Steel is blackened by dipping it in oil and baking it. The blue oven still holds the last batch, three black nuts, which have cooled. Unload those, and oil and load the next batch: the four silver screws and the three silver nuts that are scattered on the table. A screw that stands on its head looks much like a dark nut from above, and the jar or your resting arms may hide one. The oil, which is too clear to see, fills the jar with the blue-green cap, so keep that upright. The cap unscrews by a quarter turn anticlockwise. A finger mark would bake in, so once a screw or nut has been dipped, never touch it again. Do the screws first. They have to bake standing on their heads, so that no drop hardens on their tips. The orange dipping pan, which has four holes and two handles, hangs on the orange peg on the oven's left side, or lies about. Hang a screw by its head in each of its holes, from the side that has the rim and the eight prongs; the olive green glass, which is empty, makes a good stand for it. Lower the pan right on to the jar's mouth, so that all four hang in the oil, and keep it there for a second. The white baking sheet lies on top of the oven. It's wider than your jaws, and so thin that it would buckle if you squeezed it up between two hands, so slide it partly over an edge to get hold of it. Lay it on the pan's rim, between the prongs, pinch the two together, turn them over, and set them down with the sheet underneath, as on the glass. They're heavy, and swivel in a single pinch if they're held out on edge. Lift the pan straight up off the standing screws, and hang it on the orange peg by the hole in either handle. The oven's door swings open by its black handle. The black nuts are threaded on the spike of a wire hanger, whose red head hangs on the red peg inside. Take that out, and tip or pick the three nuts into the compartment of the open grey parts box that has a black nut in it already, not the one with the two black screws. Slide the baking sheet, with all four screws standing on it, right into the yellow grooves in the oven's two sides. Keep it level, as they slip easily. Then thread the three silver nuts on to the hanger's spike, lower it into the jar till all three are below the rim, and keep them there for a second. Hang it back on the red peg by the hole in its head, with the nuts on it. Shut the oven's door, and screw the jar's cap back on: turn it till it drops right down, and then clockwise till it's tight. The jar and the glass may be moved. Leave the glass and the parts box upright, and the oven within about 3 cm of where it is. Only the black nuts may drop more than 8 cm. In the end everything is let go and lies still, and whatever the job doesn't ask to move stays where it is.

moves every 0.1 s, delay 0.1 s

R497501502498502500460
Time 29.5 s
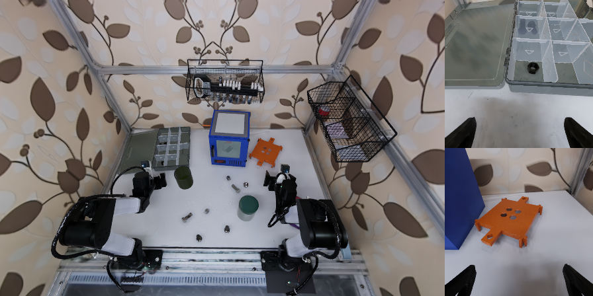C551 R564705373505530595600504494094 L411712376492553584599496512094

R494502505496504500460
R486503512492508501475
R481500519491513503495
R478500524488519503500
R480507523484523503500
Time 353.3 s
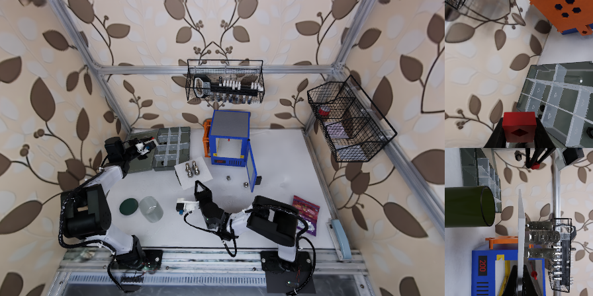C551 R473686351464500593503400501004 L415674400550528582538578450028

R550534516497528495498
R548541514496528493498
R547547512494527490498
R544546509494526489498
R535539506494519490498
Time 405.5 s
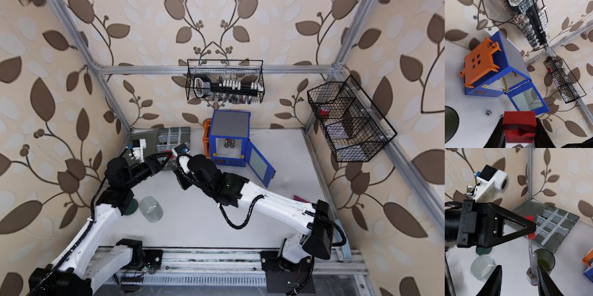C551 R458644342428535560567509574037 L447649363567507574549421463028

R522520495498493486500 L492493525527483512490
R519534503498488479500 L493488518522487509490
R519545509498485475500 L494484511516491505490
R518549510498482472500 L495481505512495502490
R516550508497479472500 L497484503509497500490
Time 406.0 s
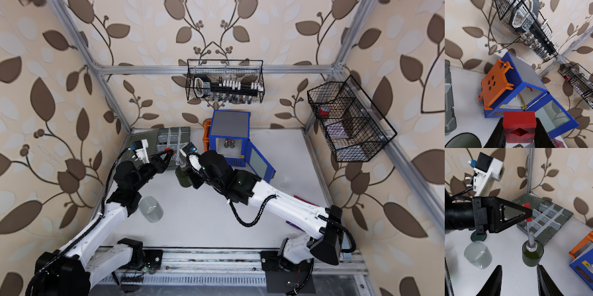C551 R468648345430546556562498579037 L446651368556500583563435457028

R513550507497478471500 L499487501506499499490
R513549508496477472500 L499490501505499499490
R513546506496477472500 L500492501504500499490
R515546506496477472500 L500495501
R517545505496477473500
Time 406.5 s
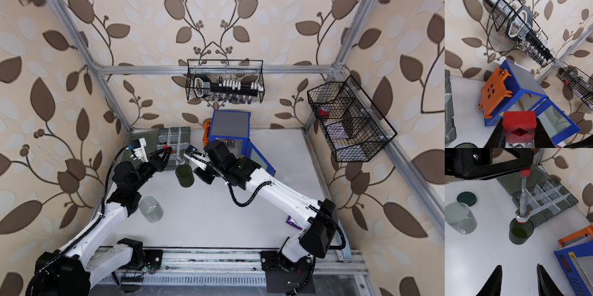C551 R474661350437564544544484588037 L445648369556495583563437454028

R519547505495477473500
R520547505494477473500
R520546505494477473500
R521546504494478473500 L501502500
R523546503493478472500 L500502500
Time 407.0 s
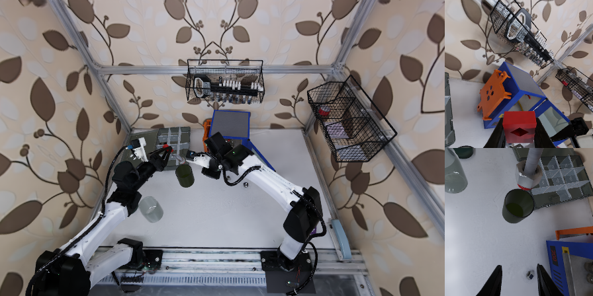C551 R480673357451581532518474595037 L445648369555494583563437454028

R525546503493479472500
R528546505493480472500
R531547505493480471500
R532546506493480470500
R532546506493481470500
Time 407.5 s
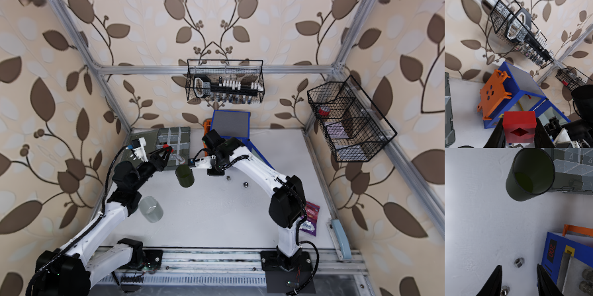C551 R487686363471593522487473595037 L445648369555494583563437454028

R533546505493481470500
R535545505493481470500
R535544505492481469500
R530533501492486476500
R529532499492487477500
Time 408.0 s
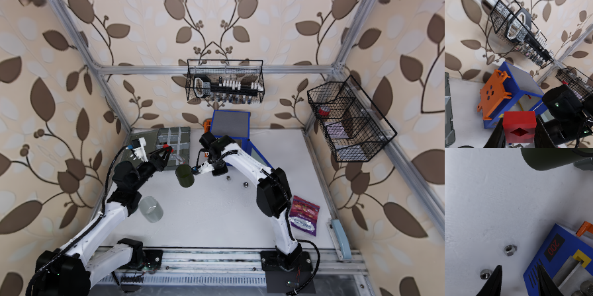C551 R493698370494598520462479590037 L445648369555494583563437454028

R530530497492488478500
R528530499491489478500
R525527496491491482500
R524525495490492483500
R524522494491493484500
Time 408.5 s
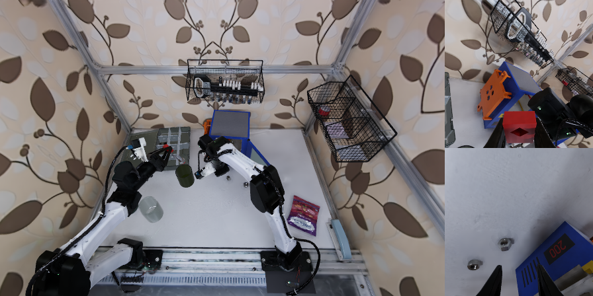C551 R497702373506597522451483585037 L445648369555494583563437454028

R523524493490494484500
R523525493490494484500
R522523492490494485500
R522521492490494485500
R522521492490495486500
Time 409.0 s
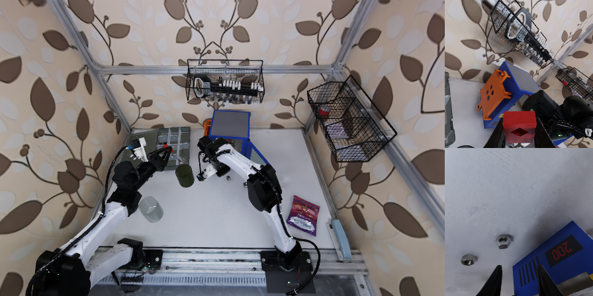C551 R499706375513596523445487582037 L445648369555494583563437454028

R521520491489496487500
R520518490489497488500
R518516489489498490500
R518515488489498490500
R518515487489498491500
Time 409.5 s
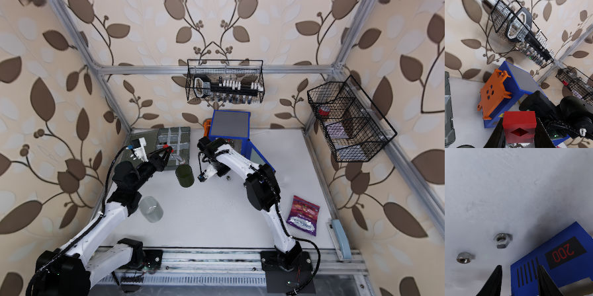C551 R500707376515596524443489581037 L445648369555495583563437454028

R518515487489498491500
R517514487490499491500
R513509487492499493500
R509503489494499495500
R506498492496500497500
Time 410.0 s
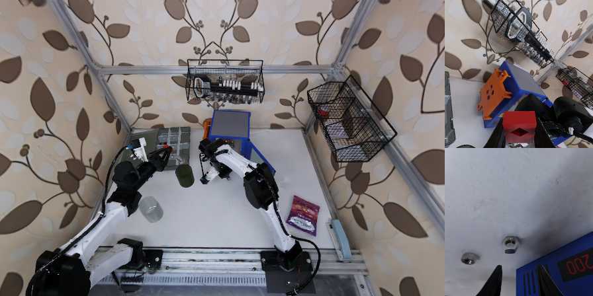C551 R504711374521596517441499581037 L445648369556495583563437454028

R503498495
R501499497
R500502498
R500502499
R499502500
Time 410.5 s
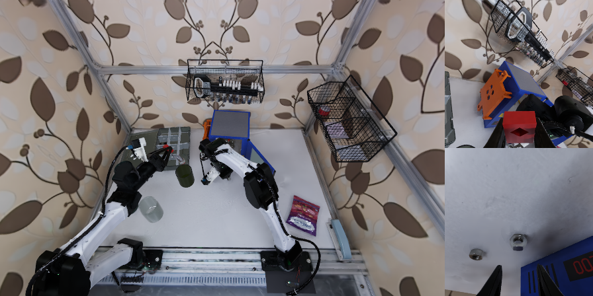C551 R505710373523596515441502581037 L445648369555495583563437454028

hold
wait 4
R501503501501500501520
R502507501501501501520
R504514502501501500511
R506517503
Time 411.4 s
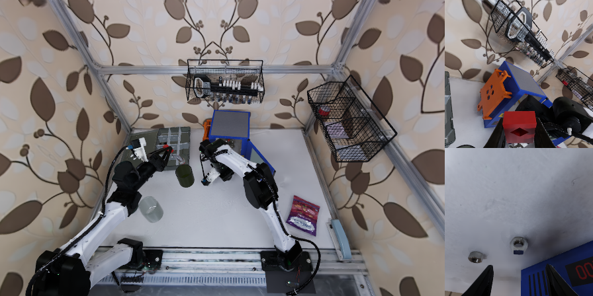C551 R505712373523596514441502581056 L445648369555495583563437454028

R505513505
R505512505
R503511506
R504512504501501501500
R504509504
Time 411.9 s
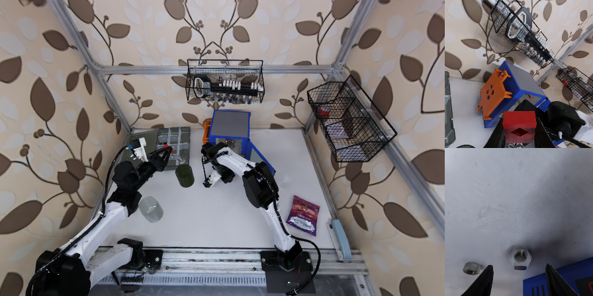C551 R506717373524596514442502581056 L445648369556495583563437454028

R503509504
R504511503
R504512502
R504513501
R504512501
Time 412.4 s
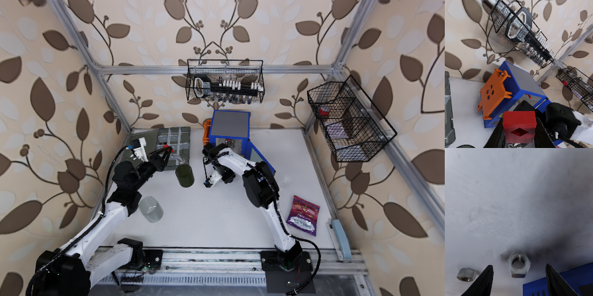C551 R507720374523596515443501582056 L445648369556495583563437454028

R503510501
R502507501
R502505501
R503504500
R503504500
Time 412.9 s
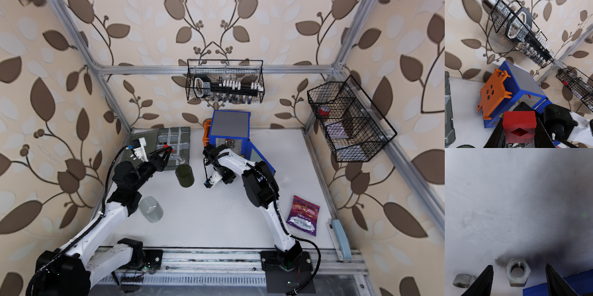C551 R507722375523596515443501582056 L445648369556495583563437454028

R502503500
hold
hold
hold
hold
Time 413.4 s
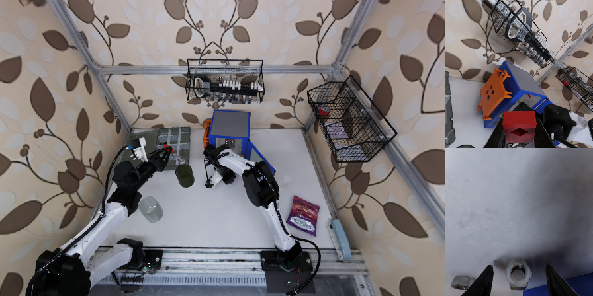C551 R508722375523596515443501582056 L445648369556495583563437454028

R501501499500500500460
R501501499500500500460
R500500499500500500462
R500499500500500500475
R500499500500500500475
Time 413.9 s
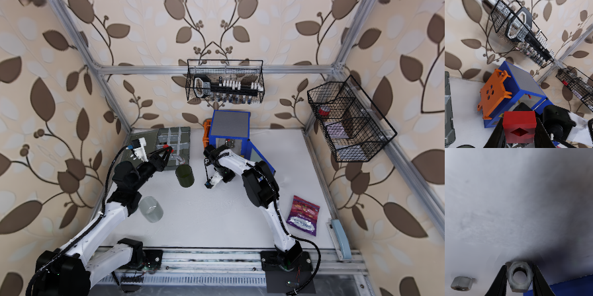C551 R508723375523596514442501582026 L445648369556495583563437454028

R500499500500500500475
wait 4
R500495500
R500491500
R497479499500501502490
R495468498500501505490
R487457497499504511490
R480449494498506516490
R472441491498508523490
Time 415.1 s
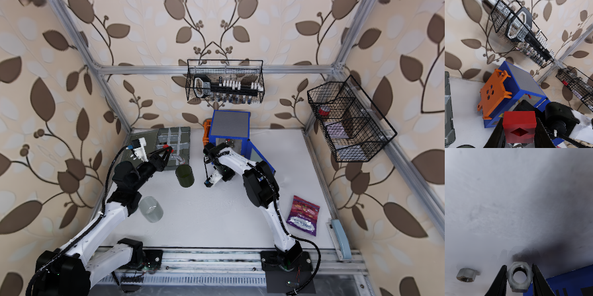C551 R507719374521597512443502582026 L445648369556495583563437454028

R468437487497510527490
R466436484496511529490
R464436485496512530490
R463437484495512531490
R463437483495512532490
